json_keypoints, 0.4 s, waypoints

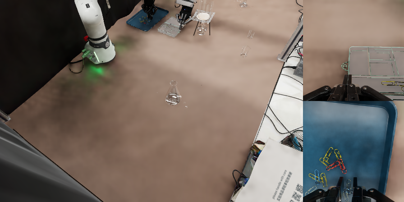R 31 -29 29, 0 0 -100, 100 4 0, 21. L 300 -40 28, 0 -64 -77, -100 1 0, 2. Camera 845 -1142 900, -36 44 -82, 83 55 -7
{"right": {"points": [30.5, -29.2, 149.1, 10.6, -30.0, 29.0, 51.1, -28.5, 29.1]}, "left": {"points": [300.1, 36.9, 120.1, 288.6, -39.9, 27.9, 310.7, -40.0, 27.9]}}

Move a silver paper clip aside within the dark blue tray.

{"right": {"points": [30.4, -29.7, 137.4, 10.7, -30.9, 17.3, 51.1, -29.5, 17.4]}, "left": {"points": [300.2, 37.0, 120.1, 289.7, -39.8, 27.9, 309.7, -39.9, 28.0]}}
